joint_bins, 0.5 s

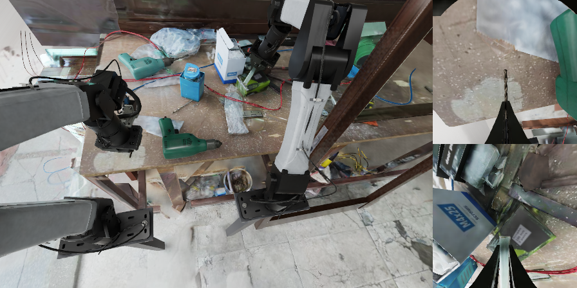R joints -11 126 110 -60 -9 28, 481 -291 83, 26 11 -96, -59 -77 -25, 15. L joints -13 73 38 -45 1 0, 213 166 35, 16 -6 -99, -23 -97 2, 4. Camera -95 15 525, 50 -18 -85, -19 -98 9

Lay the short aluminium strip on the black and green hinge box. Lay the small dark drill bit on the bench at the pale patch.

129 128 125 131 129 130 0 128 130 124 134 128 129 0
